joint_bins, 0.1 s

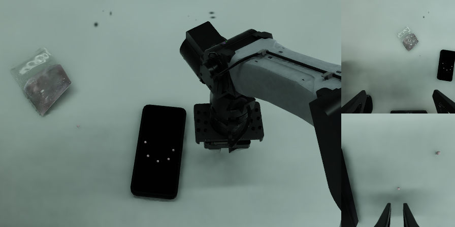R joints 26 104 65 -54 -1 28, 269 -92 30, -5 -1 -100, -2 -100 1, 19. L joints 13 76 97 -85 5 12, 267 273 306, 45 1 -89, -1 -100 -2, 95. Camera -83 17 823, 47 -3 -88, -6 -100 0

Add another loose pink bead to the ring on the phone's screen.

128 128 127 129 129 129 53 128 128 128 128 128 128 255
